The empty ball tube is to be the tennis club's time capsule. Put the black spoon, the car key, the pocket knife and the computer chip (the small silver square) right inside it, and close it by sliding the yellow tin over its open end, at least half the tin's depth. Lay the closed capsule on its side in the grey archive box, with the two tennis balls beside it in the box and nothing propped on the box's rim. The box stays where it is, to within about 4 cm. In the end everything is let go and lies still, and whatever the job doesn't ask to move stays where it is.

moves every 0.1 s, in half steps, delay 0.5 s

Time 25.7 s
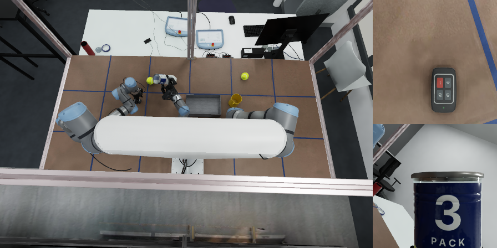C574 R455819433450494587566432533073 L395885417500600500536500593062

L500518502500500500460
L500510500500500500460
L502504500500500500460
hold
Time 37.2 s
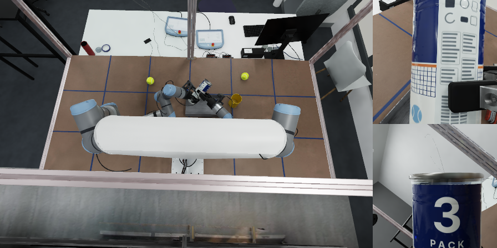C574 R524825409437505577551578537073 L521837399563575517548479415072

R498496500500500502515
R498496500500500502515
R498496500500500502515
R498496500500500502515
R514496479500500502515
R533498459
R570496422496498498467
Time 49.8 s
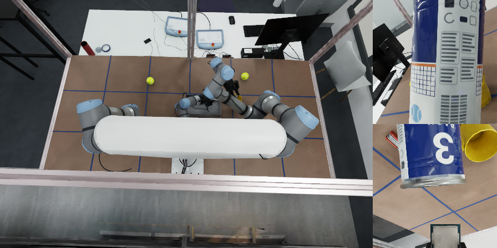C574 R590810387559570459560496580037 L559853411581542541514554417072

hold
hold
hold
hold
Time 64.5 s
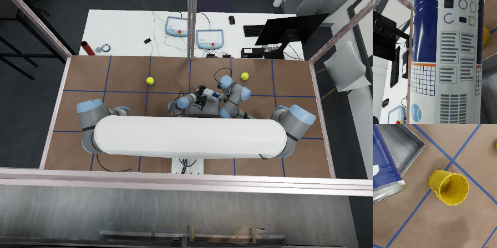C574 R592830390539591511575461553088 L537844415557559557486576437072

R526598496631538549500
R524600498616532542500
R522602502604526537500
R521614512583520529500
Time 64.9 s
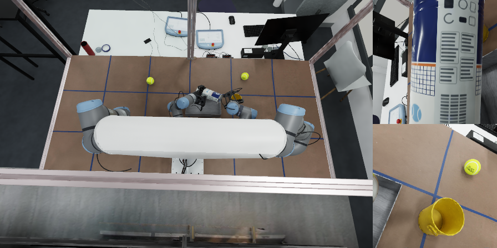C574 R595845391529578556590458512088 L537844415556559558484576437072

R518626525566514522500
R515620531546508516500
R515610533529504510500
R510578525516502505500
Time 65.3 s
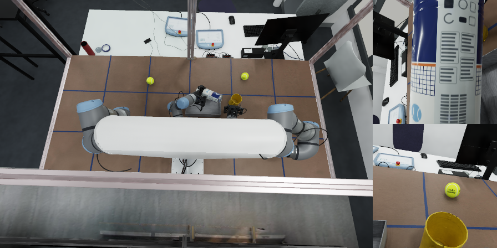C574 R599857391531545584595478477088 L536844415556559558484576437072

R510550519508502503500
R505526512
R505512508
R502504504
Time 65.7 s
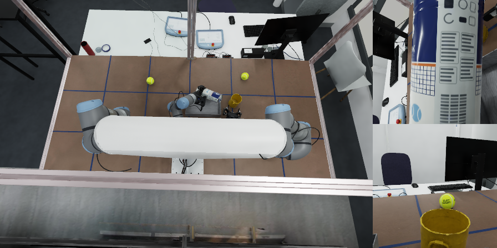C574 R601871393534522592594497466088 L537844415556559558485576437072

R502502504
hold
hold
hold
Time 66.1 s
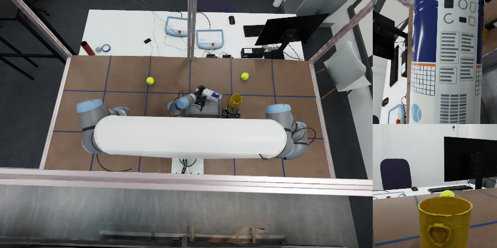C574 R602879396534518592594500465088 L537844415556559558484576437072

hold
hold
hold
R505510514
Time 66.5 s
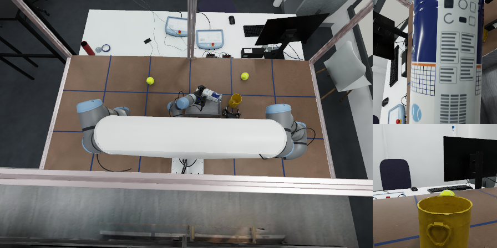C574 R602880396534518592594501465088 L537844415556559558485576437072

R511520529
R516530547
R521538560
R524534566
R524530568
R524522564
R523518558
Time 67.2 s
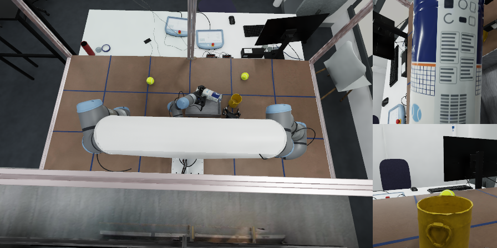C574 R603880398534517592594501465088 L537844415556559558484576437072

R518512543
R511508529
R505504516500500500460
R503502508500500500460
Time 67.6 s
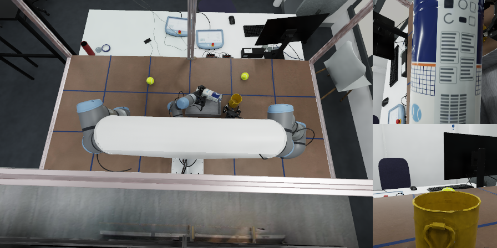C574 R606884405534517592594501465088 L537844415556559558484576437072

R502502504500500500460
hold
hold
hold
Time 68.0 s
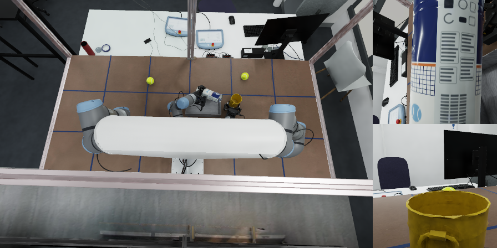C574 R608886411534517592594501465088 L537844415556559558484576437072

hold
hold
R500476498
R500448498
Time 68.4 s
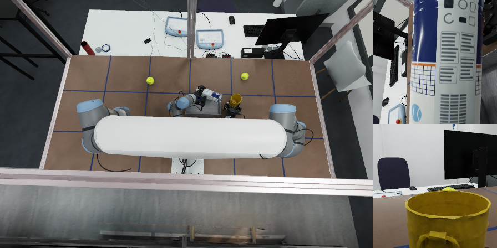C574 R608886412534517592594501465087 L537844415556559558484576437072

R497404494492496499490
R495366490486492497490
R488350477463478491490
R481344464441466489490
R471358446416450483490
R462372431396438481490
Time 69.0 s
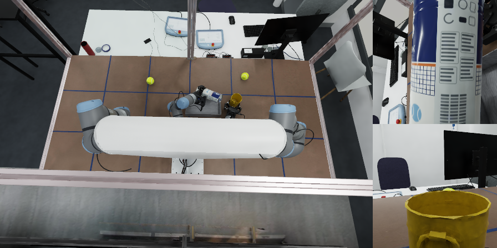C574 R608884412534518592594501465087 L537844415556559558484576437072

R455384422386430480490
R451392416380426480490
R450396410378426480490
R454398406376426481490
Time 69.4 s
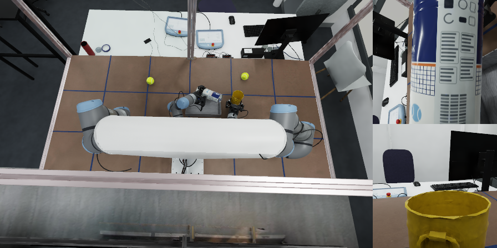C574 R608870410531526592595496469087 L537844415556559558484576437072

R456396403376426481490
R458394403374426481490
R460394405378430482490
R462394409382434484490
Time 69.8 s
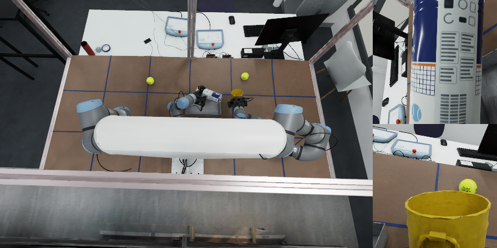C574 R603855402512567573598479503087 L537844415556559558484576437072

R463396415388440486490
R463400419390442485490
R446412436396446487490
R430420452400448487490
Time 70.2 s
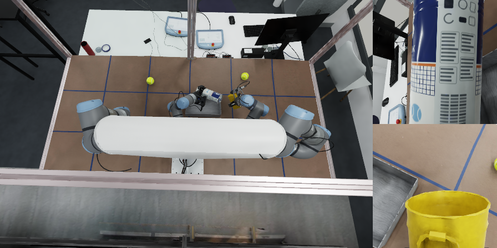C574 R599845392505594533588480543087 L537844415556559558484576437072

R420442477421460489490
R414464499445474493490
R434478506468486497490
R454490506482492498490
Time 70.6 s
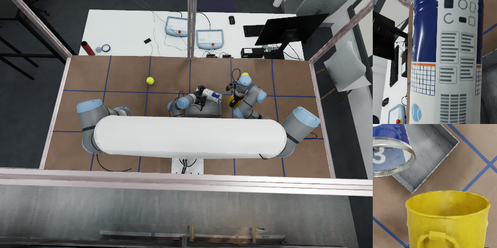C574 R596835383509599495575497567087 L537844415556559558484576437072

R474496502492496499490
R488498499
R494500497
R498500496
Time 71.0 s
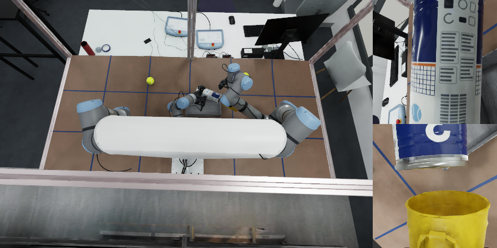C574 R587827380519590460560521577087 L537844415556559558484576437072

R500500496
hold
hold
hold
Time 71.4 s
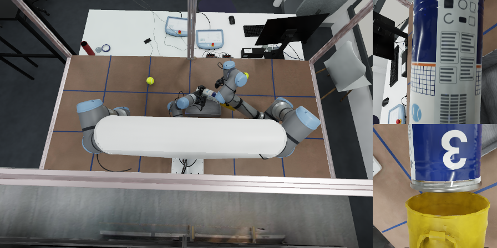C574 R583826381521587456558525577087 L537844415556559558484576437072

hold
hold
hold
hold
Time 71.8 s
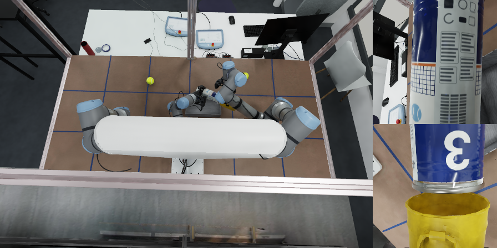C574 R582826380521587456558525577087 L537844415556559558484576437072

hold
R496502504
R493502507
R491502509
R487500511
R485500511
R485500511
R485500511
R485502509
R485502509
R485504509
R485504509
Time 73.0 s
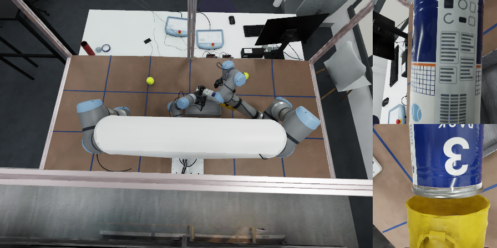C574 R581826381521587456558525577087 L537844415556559558484576437072

R485504507
R485504509 L504498496
R485504509 L507496493
R479506512 L515494489
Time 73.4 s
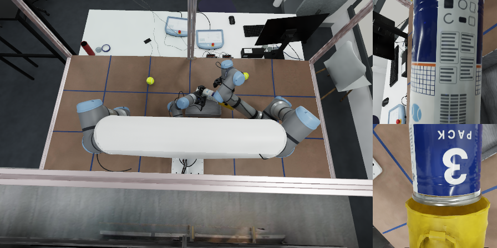C574 R580827382521587456558525577087 L537844415556559558484576437072

R475508514 L523492484
R466510521 L534488477
R458512526 L542486472
R454514528 L546486470
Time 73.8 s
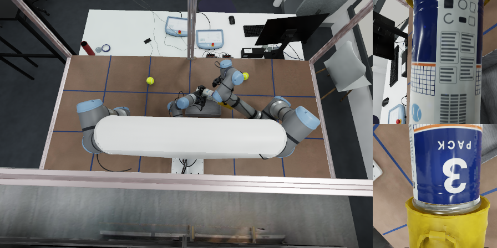C574 R578827383521587456558525577087 L537844415556559558484576437072

R452514528 L547486468
R458512524 L542488472
R464510521 L536490475
R473508514 L527492482
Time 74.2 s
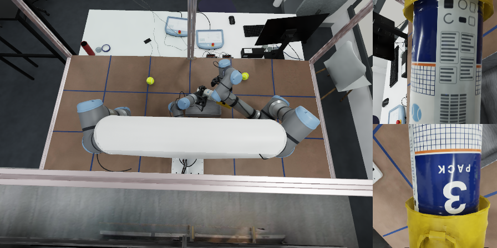C574 R576828385521587456558525577087 L539843414556559558484576437072

R479506512 L521496486
R487504507 L513498491
R490502505 L509500493
R494500503 L505500494
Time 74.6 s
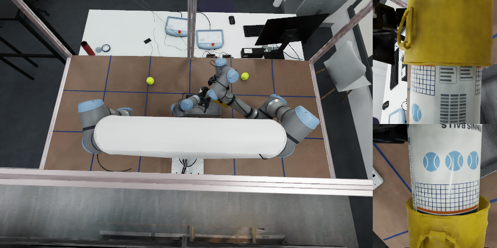C574 R571830388521587456558525577087 L544841411556559558484576437072

R496500500 L506500495
L504500496
hold
hold
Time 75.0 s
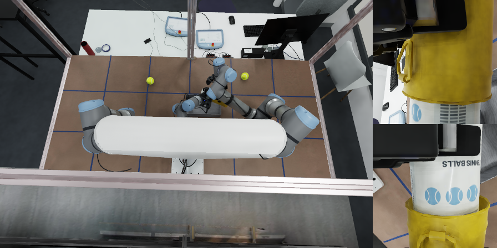C574 R568830390521587456558525577087 L546841409556559558484576437072

hold
hold
hold
hold
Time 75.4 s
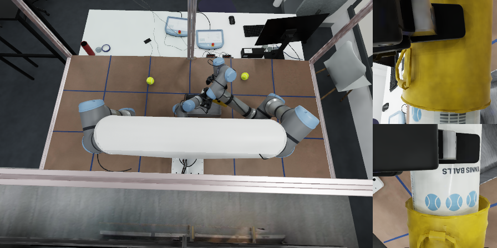C574 R568830390521587456558525577087 L547841409556559558484576437072

R500500500498502500514
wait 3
R497476514
R490454525
R494440567508516499500
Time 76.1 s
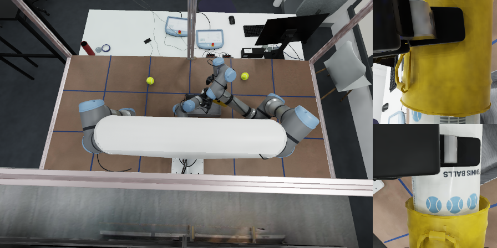C574 R568830390521587456558525577087 L547841408556559558484576437072

R499434604514530497500
R519460647526554496500 L487522507491488509490
R538488679534574493500 L473544514481476516490
R565518693538586493500 L440576523467452531490
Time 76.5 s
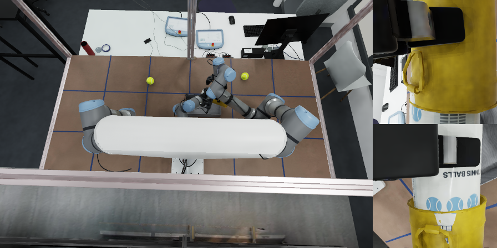C574 R567830390521587455559526577088 L547841408556559558484576437072

R589540697540590493500 L412596530457432542490
R616560687538588493500 L388608528456420546490
R636572675536586493500 L369612521458414550490
R650580662534580493500 L395626513469432539490
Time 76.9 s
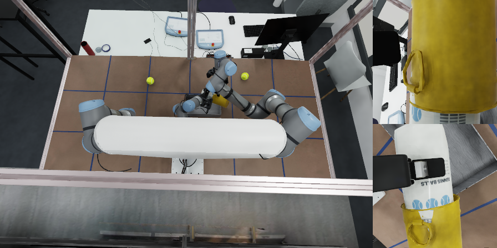C574 R567823401517589457567522571088 L546842409555560558484575436072

R662586653532576493500 L424636507480454526490
R671590640530570493500 L456642504489472515490
R676592631528566494500 L478648502495486506490
R683594621526562496500 L492636497498494504490
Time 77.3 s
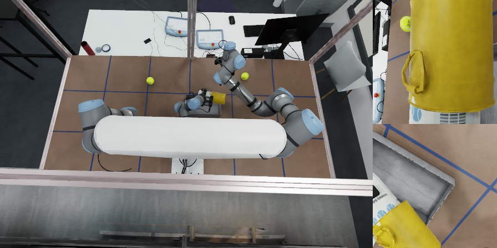C574 R576827424506595468589510544088 L537853412531576557491562422072

R687596614526558496500 L498620496
R688598610524556496500 L500602496
R690600606524556494500 L502588496
R666612590520548496500 L504560498
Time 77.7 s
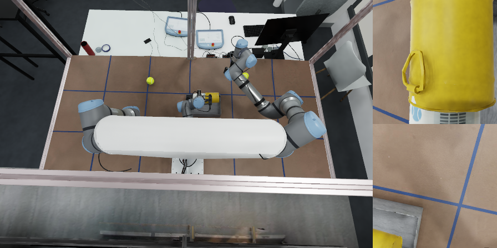C574 R594837443500598480599503515088 L527869413507585553503553415072

R643622576518540496500 L504538498
R601618552512528497500 L504520498
R565610533508518497500 L504510498
R538580517506510497500 L504504498
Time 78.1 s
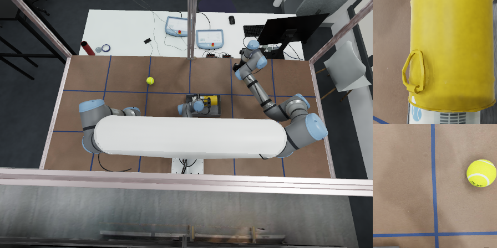C574 R616849458498600491599501490088 L525884413505585553503553415072

R517556507 L506502495
R504532504 L504500498
R500516502 L504500498
R498510500
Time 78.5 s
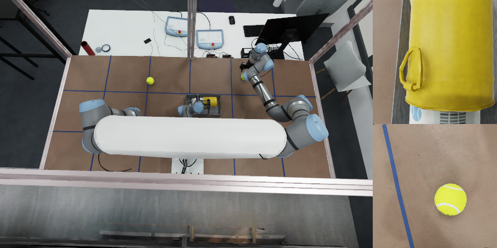C574 R634862468499600498596500473088 L525890413505585553503553415072

R498506500
hold
hold
hold
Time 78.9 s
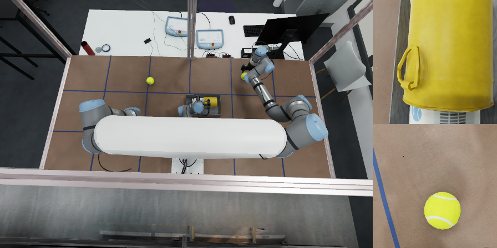C574 R637870469500600500595500470088 L526890413505585553503553415072

hold
hold
hold
R503518514 L500500500500500500515
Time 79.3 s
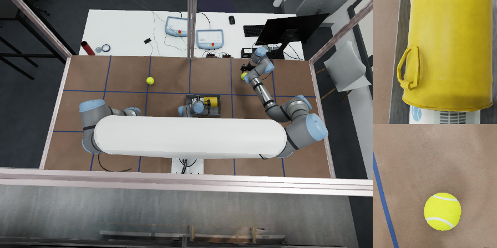C574 R637871469500600500595500470088 L526890413505585553503553415072

R507538530 L500500500500500500515
R510562545 L500500500500500500515
R513580555 L500500500500500500515
R510588547 L499476486500500500514
R509590535 L496452472
R504590522 L495404462
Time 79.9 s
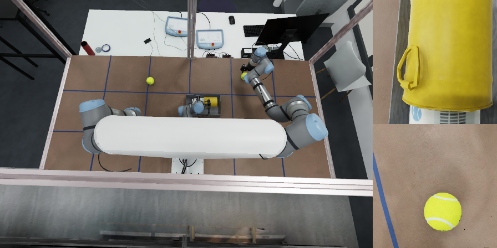C574 R637872470500600500595500470088 L526890413505585553503553415072

R503590512 L492366457
R501584506 L461356489494486497500
R500578502 L428360522489474493500
R498554502500500500495 L383408564483454489500
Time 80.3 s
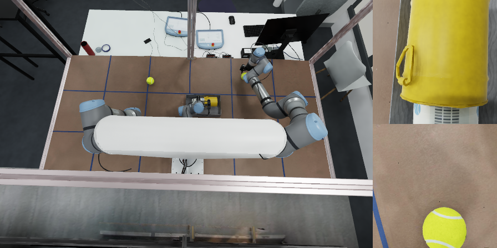C574 R638880475500600500595500470088 L526889413505585553503553415087

R498530500500500500495 L348454597479440486500
R498510500500500500485 L323490616477428484500
R500496500500500500485 L308514625474422482500
R500488500500500500460 L298520626474416482500
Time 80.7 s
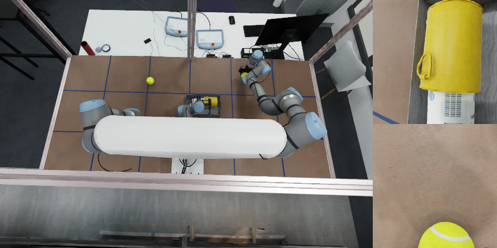C574 R639891477500600500595500470088 L525875409505585552505552415087

R500484500500500500460 L292520624474414480500
R502484500500500500460 L283516619474410480500
R504484502500500502460 L279508613474406480500
R504488502500500502460 L276500606474402478500
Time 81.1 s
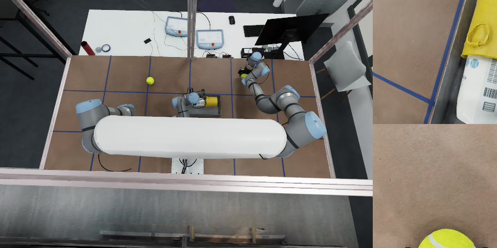C574 R639896477500600500595500470084 L510867419499589546527544414087

R504492502500500500460 L274492600474400478500
R504494502500502500460 L271482590474396476500
R506496501 L270472584476394476500
R506496501 L270462576476392474500
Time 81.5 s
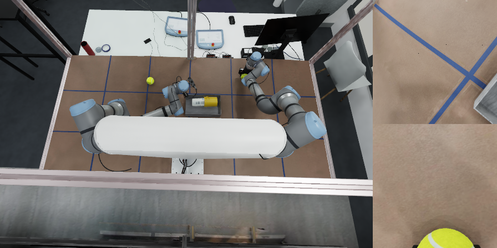C574 R638895477500600500595500470068 L489869432493593536554534423087

R504498502 L269454570476388474500
L286474561478396474500
L302496553478402476500
L353530539485428483500
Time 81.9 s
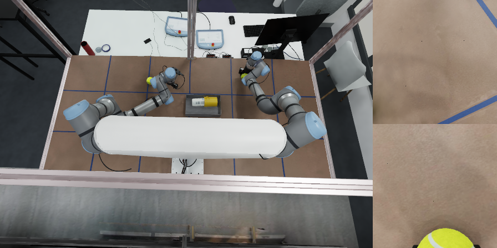C574 R638894477500600500595500470068 L459869446490597520586518453087

L398556525489450489500
L439552513493470493500
L464540507496484496500
L480524504498492498500
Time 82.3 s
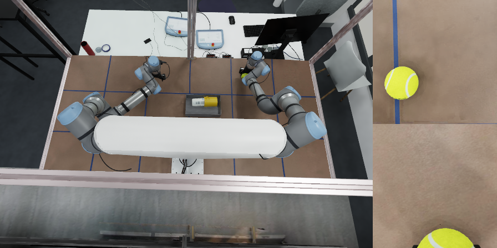C574 R639893478500600500595500469068 L433864455495600507600506494087

L488512501
L490506501
L492504501
L494502501
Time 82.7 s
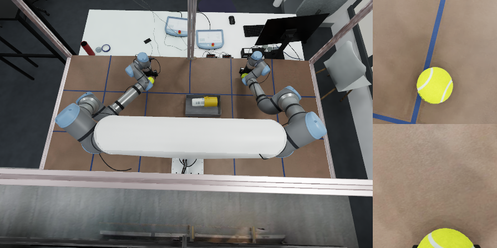C574 R639893478500600500595500469068 L419869459500600501598500519087

L496500500
hold
hold
hold
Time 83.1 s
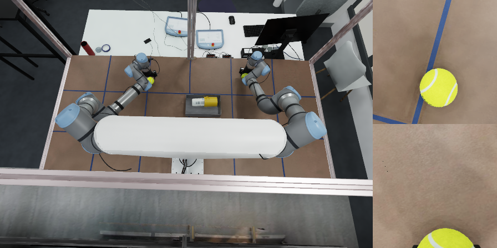C574 R639893478500600500595500469068 L418871459500600500598499521087

hold
hold
R500474498 L497520514
R500448498 L494540529
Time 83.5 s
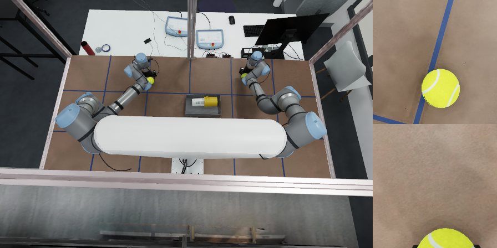C574 R639893478500600500595500469068 L417871459500600500598500521087

R485410489500498500490 L490566543
R474376480 L491582553
R428378456500494498490 L492590545
R388390431500490498490 L497594532
R354414410500488496490 L500594520
R328436392498486496490 L503592510
R319450379498486496490 L504586504
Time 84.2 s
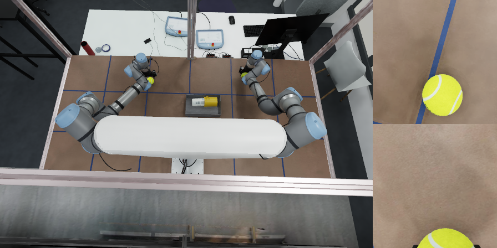C574 R637888477500600500595500470068 L416875462500600500598500521087

R316460369498486496490 L504580500
R319466359500486496490 L506556497500500500495
R324470351500486498490 L506534497500500500495
R330474342500486498490 L506514497500500500485
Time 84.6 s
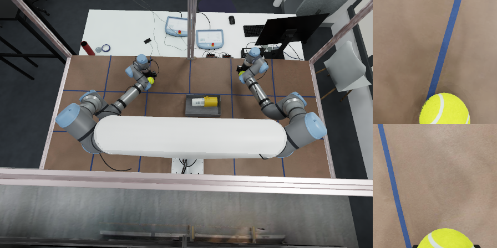C574 R625875471501600500596499473068 L414886466500600500598500521087

R337476335500486500490 L506500499500502500485
R347478327500486500490 L506492499500502500460
R354480320500486500490 L506488499500502500460
R363484311500486502490 L506486499500502500460
